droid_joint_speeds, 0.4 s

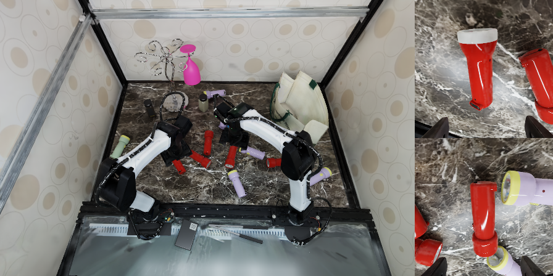R joints 44 115 100 -75 0 59, 276 -43 109, -1 0 -100, -26 -96 1, 72. L joints -29 82 60 -66 -1 -59, 214 196 100, 3 1 -100, 51 -86 1, 73. Camera -178 44 985, 49 3 -87, 3 -100 -2

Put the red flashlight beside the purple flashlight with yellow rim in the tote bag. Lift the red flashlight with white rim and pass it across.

[0.00, 0.00, 0.00, 0.00, 0.00, 0.00, 0.25, -0.03, 0.00, 0.00, -0.01, 0.00, -0.03, 0.24]
